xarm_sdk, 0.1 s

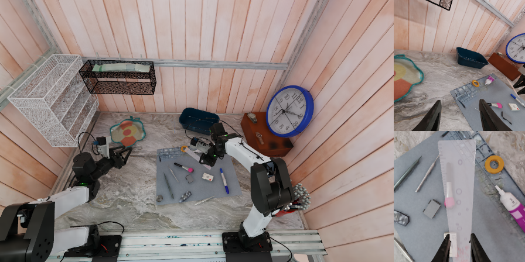R 337 -132 101, 16 45 -88, 89 -44 -7, 25. L 351 219 179, 82 -56 -14, -47 -79 39, 48. Camera -105 -59 853, 64 -5 -77, -3 -100 4
right.set_servo_cartesian([337.3, -131.6, 100.8, -175.7, -28.2, 61.5])
right.set_gripper_position(235)
left.set_servo_cartesian([350.6, 219.2, 178.8, 109.9, -65.3, 37.4])
left.set_gripper_position(450)

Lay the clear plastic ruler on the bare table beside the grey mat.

right.set_servo_cartesian([337.3, -84.5, 155.7, -157.3, -47.6, 40.5])
right.set_gripper_position(175)
left.set_servo_cartesian([332.5, 156.7, 197.3, 99.8, -57.9, 28.7])
left.set_gripper_position(445)
